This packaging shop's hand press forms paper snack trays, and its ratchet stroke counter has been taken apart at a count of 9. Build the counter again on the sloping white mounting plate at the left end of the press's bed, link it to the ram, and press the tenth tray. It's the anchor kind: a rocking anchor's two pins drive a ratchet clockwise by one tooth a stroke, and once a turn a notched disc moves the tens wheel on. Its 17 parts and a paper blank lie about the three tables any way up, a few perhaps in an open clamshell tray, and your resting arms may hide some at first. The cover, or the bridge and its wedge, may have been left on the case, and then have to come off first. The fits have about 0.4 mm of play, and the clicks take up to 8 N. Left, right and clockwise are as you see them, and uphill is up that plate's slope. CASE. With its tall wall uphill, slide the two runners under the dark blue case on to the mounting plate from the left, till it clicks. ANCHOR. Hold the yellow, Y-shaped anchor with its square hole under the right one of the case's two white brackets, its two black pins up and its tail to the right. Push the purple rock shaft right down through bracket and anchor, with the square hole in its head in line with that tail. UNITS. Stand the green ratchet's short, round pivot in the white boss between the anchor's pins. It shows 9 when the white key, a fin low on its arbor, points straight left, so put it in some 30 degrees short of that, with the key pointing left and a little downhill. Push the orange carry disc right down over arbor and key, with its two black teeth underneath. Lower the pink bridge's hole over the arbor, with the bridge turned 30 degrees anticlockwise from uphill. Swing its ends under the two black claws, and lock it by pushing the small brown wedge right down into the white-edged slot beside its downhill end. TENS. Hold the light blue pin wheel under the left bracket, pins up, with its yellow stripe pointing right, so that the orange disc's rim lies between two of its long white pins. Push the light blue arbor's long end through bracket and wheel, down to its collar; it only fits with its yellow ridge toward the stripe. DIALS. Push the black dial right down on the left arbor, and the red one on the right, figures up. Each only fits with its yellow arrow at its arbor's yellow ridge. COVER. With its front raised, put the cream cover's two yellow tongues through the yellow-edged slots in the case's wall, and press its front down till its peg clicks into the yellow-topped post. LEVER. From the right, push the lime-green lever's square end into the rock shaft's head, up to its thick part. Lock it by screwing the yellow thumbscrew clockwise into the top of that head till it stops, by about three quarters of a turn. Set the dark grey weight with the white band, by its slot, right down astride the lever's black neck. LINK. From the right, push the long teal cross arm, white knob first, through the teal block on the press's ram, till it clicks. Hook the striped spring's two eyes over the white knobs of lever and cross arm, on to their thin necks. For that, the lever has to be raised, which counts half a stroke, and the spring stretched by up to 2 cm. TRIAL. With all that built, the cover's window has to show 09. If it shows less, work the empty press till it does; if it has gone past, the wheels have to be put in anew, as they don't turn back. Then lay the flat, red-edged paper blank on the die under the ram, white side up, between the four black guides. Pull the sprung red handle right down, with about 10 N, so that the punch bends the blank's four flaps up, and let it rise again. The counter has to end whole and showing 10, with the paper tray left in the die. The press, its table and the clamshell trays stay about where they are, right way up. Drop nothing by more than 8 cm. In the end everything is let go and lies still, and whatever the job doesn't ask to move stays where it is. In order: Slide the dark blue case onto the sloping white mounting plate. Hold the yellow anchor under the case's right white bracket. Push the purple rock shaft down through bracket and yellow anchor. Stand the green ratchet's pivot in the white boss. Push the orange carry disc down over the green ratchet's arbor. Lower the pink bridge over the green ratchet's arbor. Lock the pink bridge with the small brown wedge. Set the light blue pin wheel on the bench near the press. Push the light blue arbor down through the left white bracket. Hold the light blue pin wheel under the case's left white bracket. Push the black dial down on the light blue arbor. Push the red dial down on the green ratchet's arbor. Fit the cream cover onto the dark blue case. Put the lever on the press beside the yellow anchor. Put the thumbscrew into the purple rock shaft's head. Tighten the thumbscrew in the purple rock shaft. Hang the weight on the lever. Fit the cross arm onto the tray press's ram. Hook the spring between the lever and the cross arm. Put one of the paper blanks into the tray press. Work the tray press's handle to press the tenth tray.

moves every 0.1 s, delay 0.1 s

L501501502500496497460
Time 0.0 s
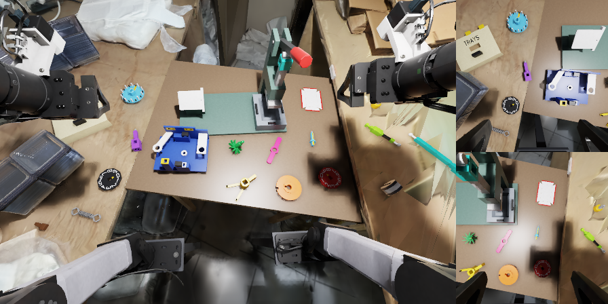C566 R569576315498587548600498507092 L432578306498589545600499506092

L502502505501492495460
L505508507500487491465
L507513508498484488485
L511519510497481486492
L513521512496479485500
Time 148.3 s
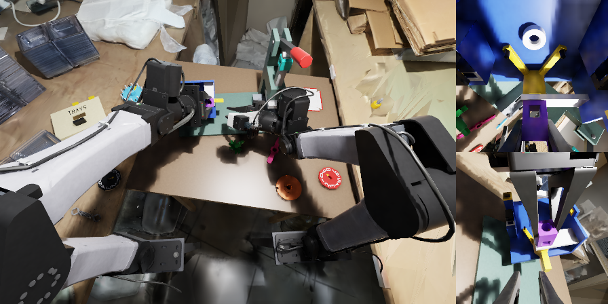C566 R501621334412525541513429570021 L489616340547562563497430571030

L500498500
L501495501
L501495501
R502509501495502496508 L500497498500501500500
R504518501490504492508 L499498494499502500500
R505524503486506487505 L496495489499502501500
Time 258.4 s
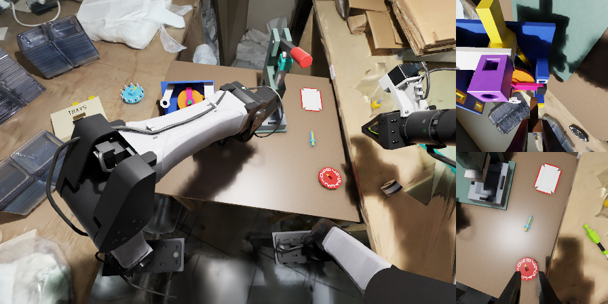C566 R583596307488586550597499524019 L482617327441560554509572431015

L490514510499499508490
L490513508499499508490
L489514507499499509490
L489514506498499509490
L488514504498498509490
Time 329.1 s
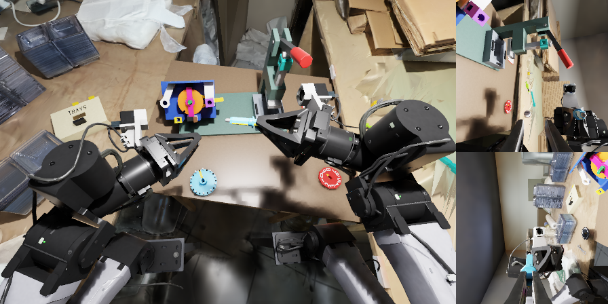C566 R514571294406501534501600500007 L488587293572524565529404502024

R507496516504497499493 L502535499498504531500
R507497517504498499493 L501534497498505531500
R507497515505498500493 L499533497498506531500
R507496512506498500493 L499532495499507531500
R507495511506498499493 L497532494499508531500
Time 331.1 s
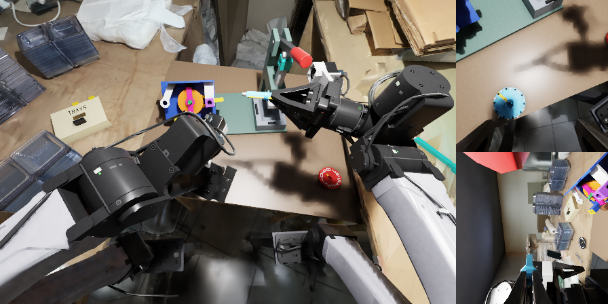C566 R521571309406501535501600499007 L495607284532586539587489452087

L487528493502516528500
L486528493502517528500
L485528493503517529500
L483527493502517529500
L482528492502517530500
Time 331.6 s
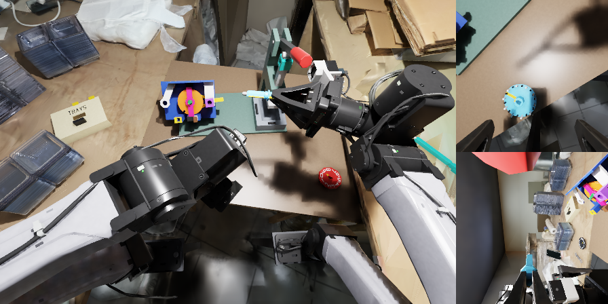C566 R522571309406501535501600500007 L496613283519591538574512434087

L480528492502517530500
L479527492502518530500
L477526492502518531500
L476527492502518532500
L474527491501518532500
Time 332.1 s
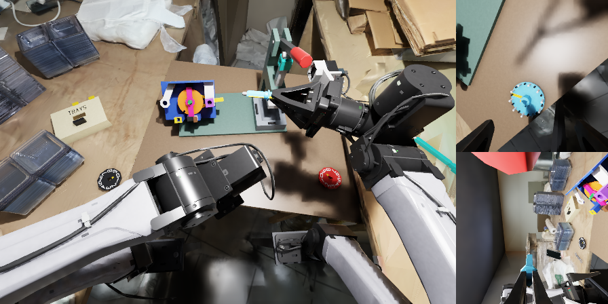C566 R522571309406501535501600500007 L497618281507592539553530421087

L473526491501518532500
L472525492502518533500
L471525491502519534500
L470524492502519534500
L469522493502519534500
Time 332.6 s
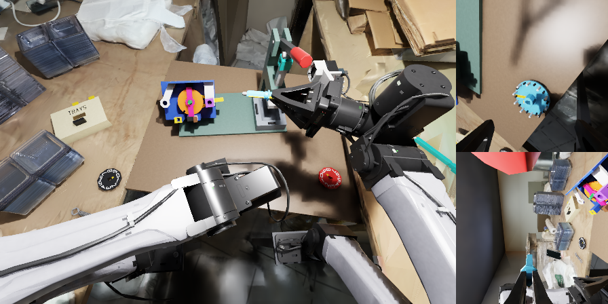C566 R522571309406501535501600500007 L497624279496590543526542413087

L469520494502519534500
L469518494502519535500
L468517494503519535500
L468515494503519535500
L468514495503520536500
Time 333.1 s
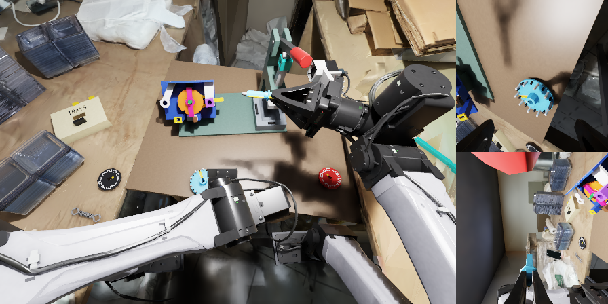C566 R522571309406501535501600500007 L497628277486586548495548412087

L468512496503520536500
L468511497504520536500
L467509497504520536500
L468508498505520537500
L468507499505520537500
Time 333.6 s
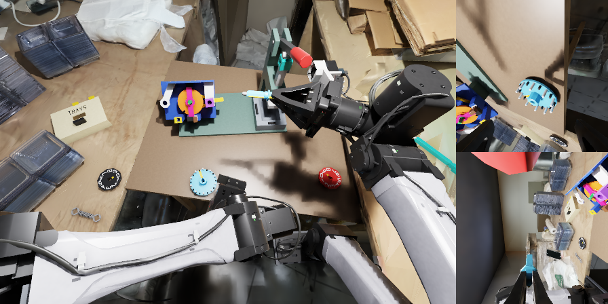C566 R522571309406501535501600500007 L497631275479580556464547419087

L469505499505520538500
L469504499505520538500
L470502500506520538500
L470501501506520538500
L471499501507520539500
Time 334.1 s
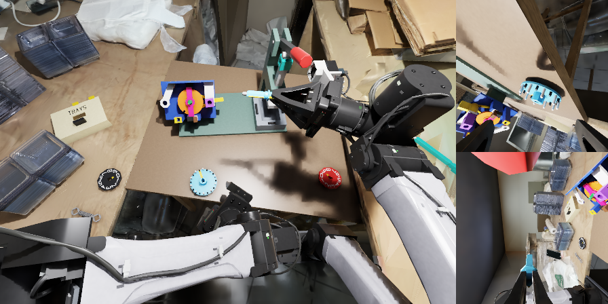C566 R522571309406501535501600500007 L497633274474572564437538432087

L472498501507520539500
L472498501507520539500
L473497502508520539500
L473496502508518537500
L473496502507516535500
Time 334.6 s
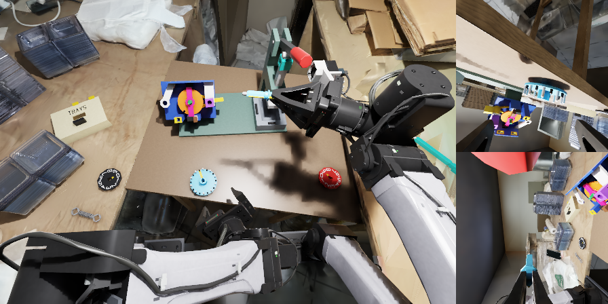C566 R522571309406501535501600500007 L497635272473563573417523449087

L473496502506512530500
L474497502506508525500
L473496503505506523500
L473495504505505522500
L472495505505504521500
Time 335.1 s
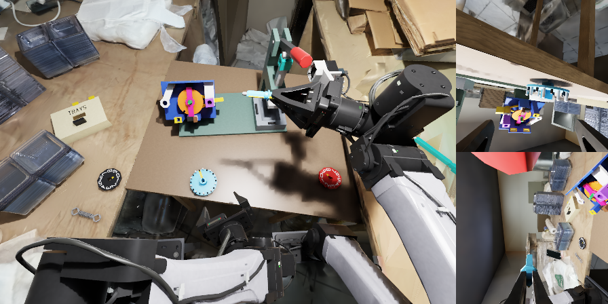C566 R522571309406501535501600500007 L498636271474559576411516458087

L472494505505504520500
L472495505506504520500
L473494505506504520500
L477494504505503518500
L482493503503502514500
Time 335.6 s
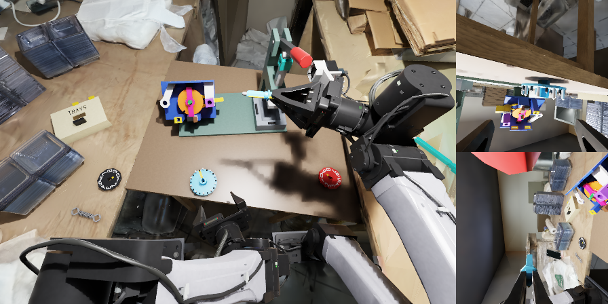C566 R522571309406501535501600500007 L495636272472556578409510460087

L487493502502501510500
L490494501501500507500
L493496500500500505500
L496498499500500503500
L498500499
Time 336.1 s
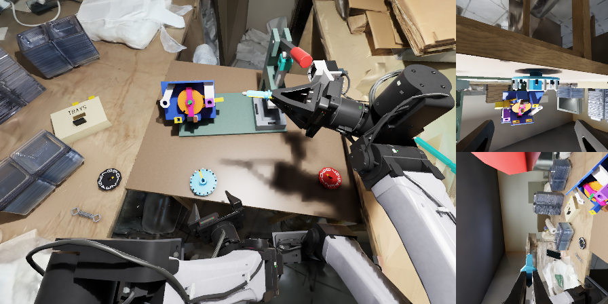C566 R522571309406501535501600500007 L491634273468551580408502461087

hold
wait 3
L503504502500500498500
L506507504500502497500
L506512508500502497500
L507516511500502495500
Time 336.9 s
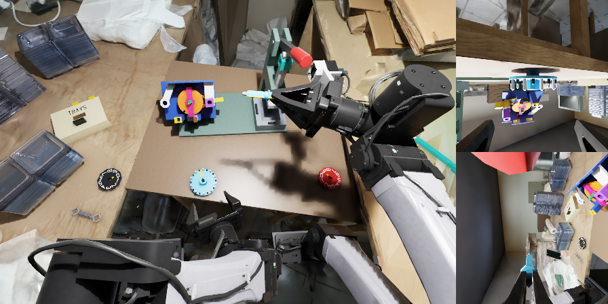C566 R522571309406501535501600500007 L490635273467550580407499463087

L508518513500502495500
L507519515501501494500
L507517515501501494500
L507516515501501494500
L507513514501501494500
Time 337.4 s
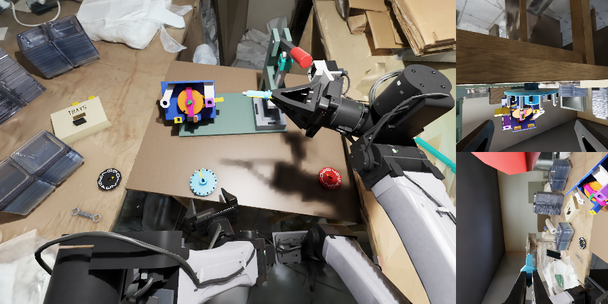C566 R522571309406501535501600500007 L488640277467549581407497464087

L507511514501501494500
L509508511501501494500
L508507510501500494500
L508506510501500493500
L507505509501500494500
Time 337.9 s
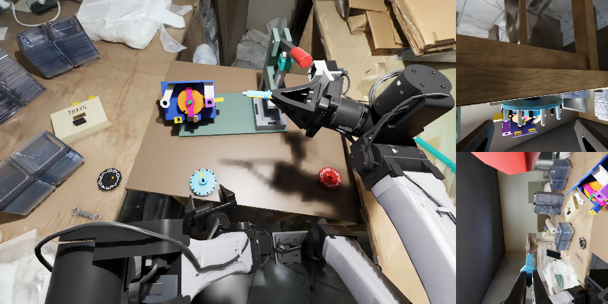C566 R522571309406501535501600500007 L487643280467549581407496464087

L506505509501500494500
L507504509501499493500
L505504507501499494500
L504503506501498494500
L506502504501499494500
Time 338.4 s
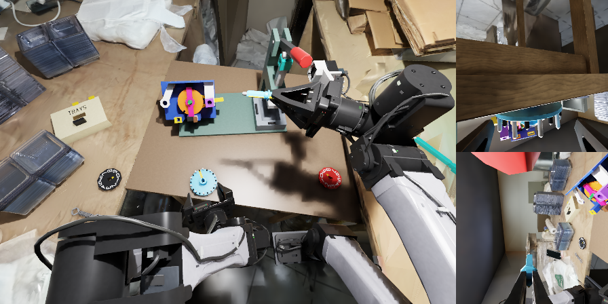C566 R522571309406501535501600500007 L485644281466549580407494464087

L507501504501499493500
L507501504501499493500
L507501504501499493500
L507501504501499493500
L508501504501499493500
L507501504501499494500
L506500503501500495500
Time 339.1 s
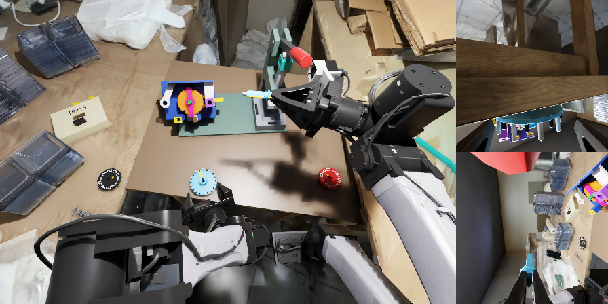C566 R522571309406501535501600500007 L485645282466549580407496463087

L505499502501500496500
L504498501
L502498500
L501498500
L501498500
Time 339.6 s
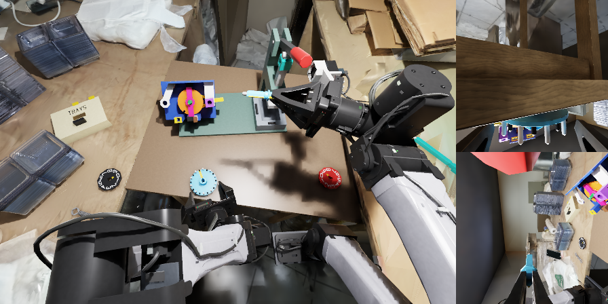C566 R522571309406501535501600500007 L486645282467550580407499463087

hold
hold
hold
hold
L500500500500500500460
L500500500500500500460
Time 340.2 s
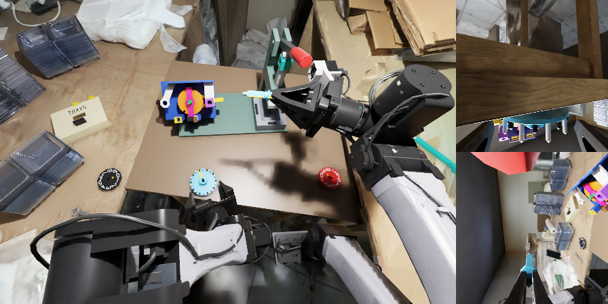C566 R522571309406501535501600500007 L487645283468550580407500463078

L500500500500500500460
L500500500500500500460
L500500500500500500460
L500500500500500500460
L496495499500500502490
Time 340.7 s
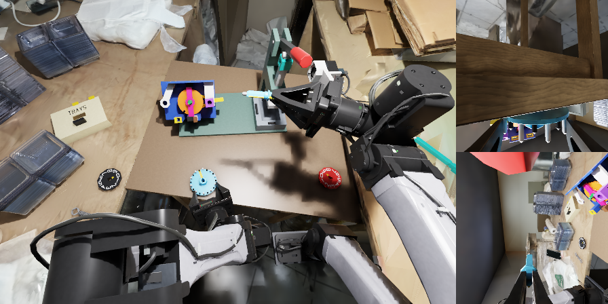C566 R522571309406501535501600500007 L487645283468550580407500463065

L493491499499500505490
L493482499499500505490
L492474499499500506490
L496474499500500504490
L502477500500500501490
L502486500
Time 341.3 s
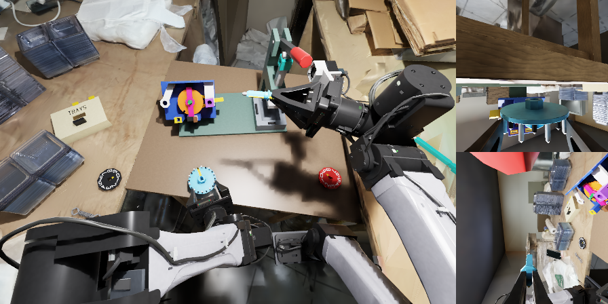C566 R522571309406501535501600500007 L486639282469550580407502463065

L500491500
L498494500500500504490
L498495500500500504490
L498495500500500503490
L499496500
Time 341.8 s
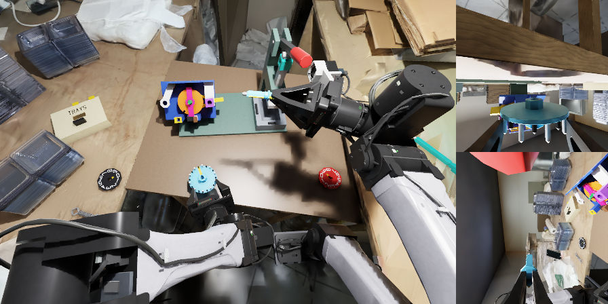C566 R522571309406501535501600500007 L487637283469550580407502463065

L499497500
hold
hold
hold
hold
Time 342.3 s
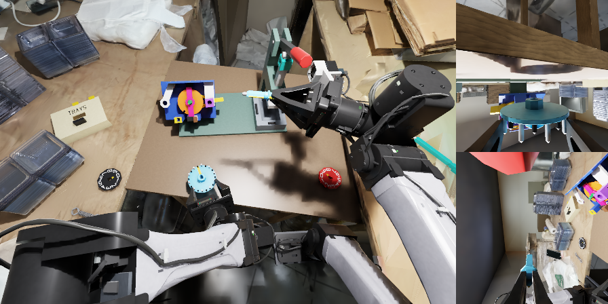C566 R522571309406501535501600500007 L486636283467550580407500463065

hold
L495494494499498500490
L488487489498496500490
L485476482498495498490
L485469475497495495490
L486472475496495495490
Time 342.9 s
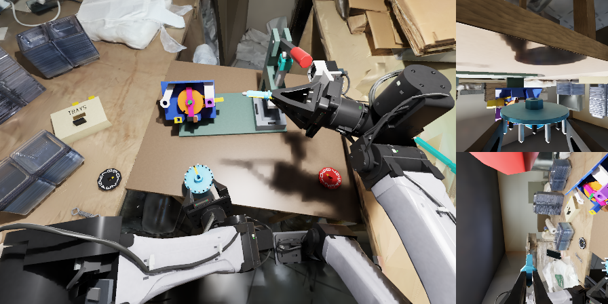C566 R522571309406501535501600500007 L485630280467549581408502461065

L483471474495493493490
L481471474495492491490
L482475476495493492490
L483482479493490491490
L483490482491487490490
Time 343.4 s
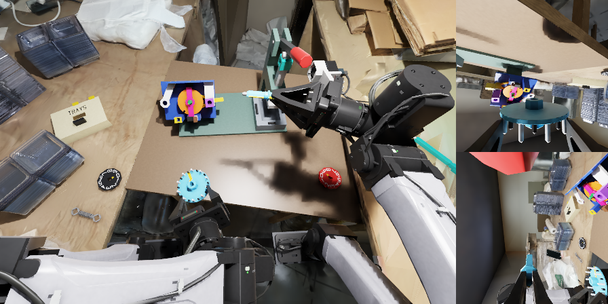C566 R522571309406501535501600500007 L483617272473555579410515458065

L487501486489482489490
L490510489488479488490
L490516492487476490490
L490518493487475490490
R501503499497499499493 L492517492487474490490
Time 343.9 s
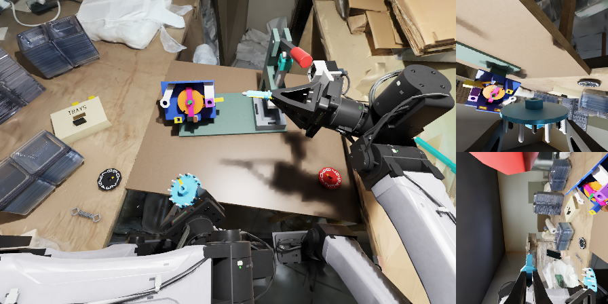C566 R522571309406501535501600500007 L479616270466565568424523440065

R502506497495498498493 L493517492488474490490
R505503496495498496493 L495517491488474490490
R506495495497497495493 L496518491488474491490
R508481491500497495493 L498518490488474491490
R509475487501496496493 L500518490488473491490
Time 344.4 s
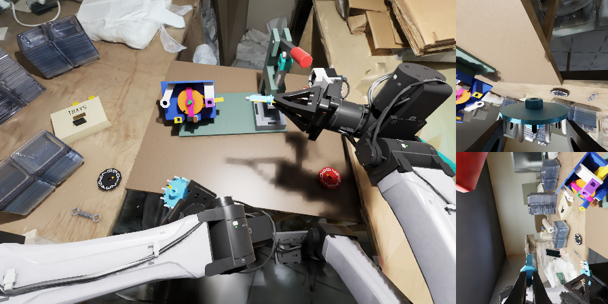C566 R524574309407507536504599490007 L474619270455575549449523417065

R509472482501496497493 L501517490489473491490
R508471480501496498493 L503517490489473490490
R505469475501496500493 L504516490489473490490
R504467472501495501493 L505516490489473490490
R502464469502496502493 L507515490489473490490
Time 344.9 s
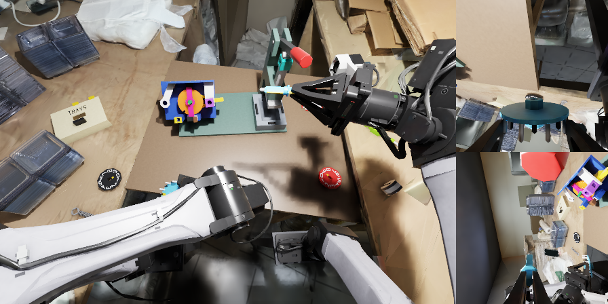C566 R529565306408512537509599489007 L472621270450582527480520404065

R502461469503497502493 L508515490490473489490
R500468472506498499493 L510514491490473489490
R499473478508499495493 L511513492490473489490
R496486489511498490493 L513513493490473488490
R496495499514498484493 L513512494490473488490
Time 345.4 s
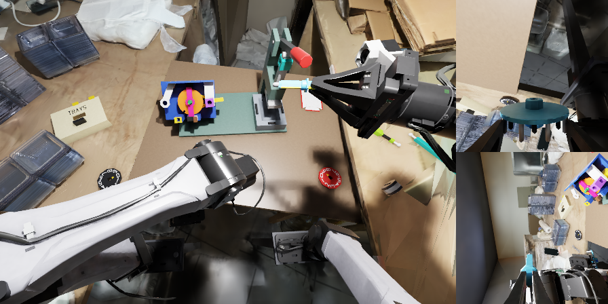C566 R531554299409515539513599493007 L471623270453588506513514402065

R494506510516496480493 L515512495491473488490
R492511518518495477493 L517511496491473488490
R489515519519493475493 L518511498491473488490
R489514521522492474493 L518510499492472487490
R489511521524491474493 L519509500492472487490
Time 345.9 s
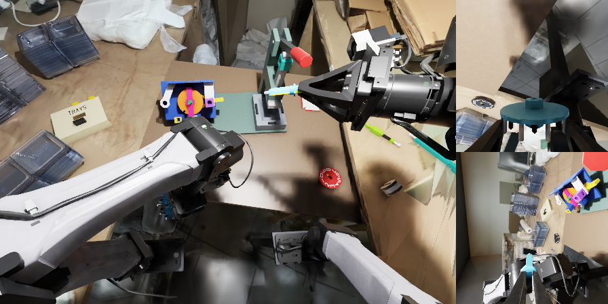C566 R529561303412531536535594504007 L471624270462592487544506411065

R489510522525490474493 L520508502492472486490
R489508521526490475493 L521508504492473486490
R488508522526489476493 L522507505492473486490
R487506522526489477493 L522506507493473486490
R487505523525489477493 L523505509493473485490
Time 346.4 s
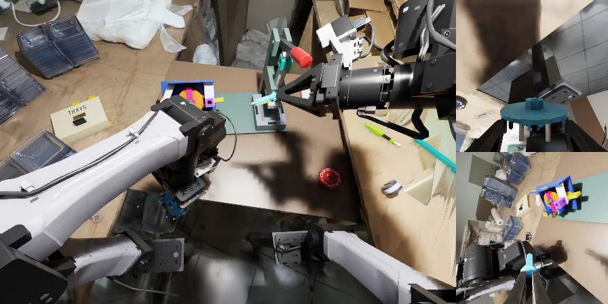C566 R523570308420550532558578525007 L471624272477593472571496430065

R486504523526488478493 L522505511493472485490
R486502524526488479493 L522504512493472485490
R485501523526487479493 L522503514494472485490
R484500524526487480493 L522502516495473484490
R482499524526487480493 L522501518495473484490
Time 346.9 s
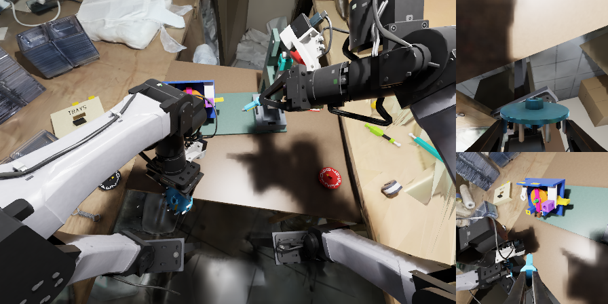C566 R518579312430565530570554547007 L472623275496593463589486457065

R482498524526487481493 L522501520495473483490
R481496523526487482493 L521500523495473483490
R480495524526487482493 L520499525495473483490
R479494523526486483493 L519498527496473483490
R477493523526486483493 L517497527496473482490
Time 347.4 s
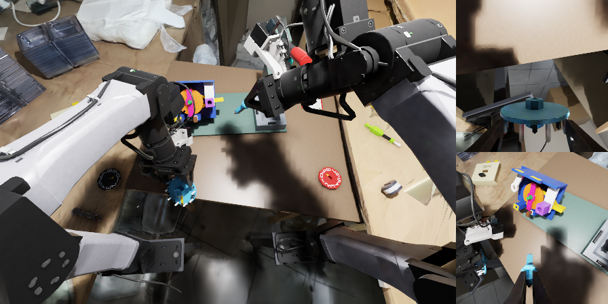C566 R511585316442575531570526566007 L472621281518590461596476488065

R477492522526486483493 L516496528497473482490
R475490522526486484493 L514495531497473481490
R474489522526486484493 L513494533498473481490
R474488521526486485493 L511493535498473481490
R472487520526486485493 L509491535499473481490
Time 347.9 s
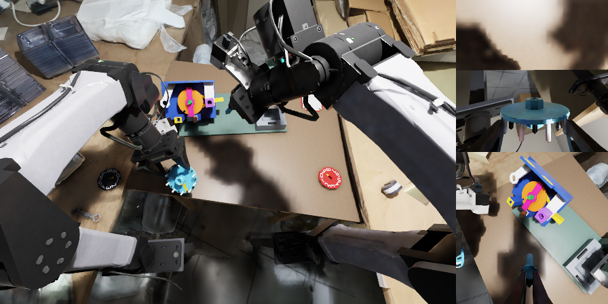C566 R503591318454581537559497581007 L470619288539586467592466521065

R472486519526486485493 L508490537499473481490
R470485518526486486493 L505489537500473480490
R469484516526486486493 L503489539500474480490
R468483515525487486493 L500488539500474479490
R467482514525487486493 L498487541501474479490
